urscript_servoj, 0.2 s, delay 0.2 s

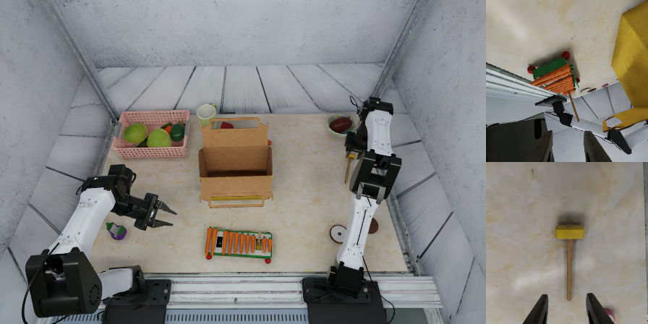R joints -17 145 139 -84 0 3, 466 -445 75, 0 0 -100, -34 -94 0, 35. L joints 4 72 51 -73 46 -59, 182 195 160, 0 -72 -70, 91 -29 30, 30. Camera -140 -36 950, 55 1 -83, 0 -100 -2
servoj([-0.2900, 2.5305, 2.4306, -1.4688, -0.0037, 0.0521]) # right
rq_move(159) # right
servoj([0.0714, 1.2496, 0.8922, -1.2822, 0.8000, -1.0359]) # left
rq_move(172) # left

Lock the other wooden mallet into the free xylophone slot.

servoj([-0.2915, 2.4426, 2.2347, -1.2863, -0.0046, 0.0429]) # right
rq_move(155) # right
